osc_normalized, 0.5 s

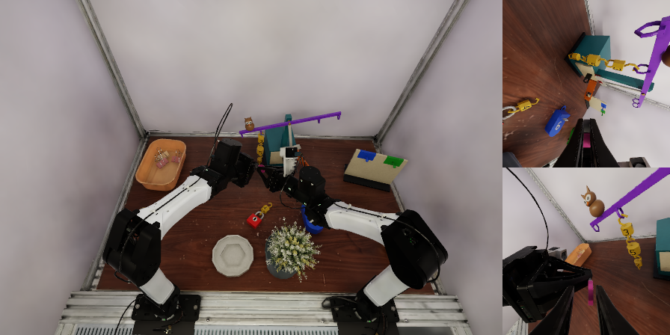R 377 11 221, 68 72 -15, 55 -63 -55, 28. L 397 44 212, 63 -53 -56, 49 -29 82, 9. Camera -147 63 894, 62 -1 -79, 0 -100 2

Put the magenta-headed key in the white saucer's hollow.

[0.001, 0.000, -0.001, 0.003, -0.003, -0.001, 1.00, -0.003, -0.001, -0.001, 0.000, 0.003, -0.003, 1.00]
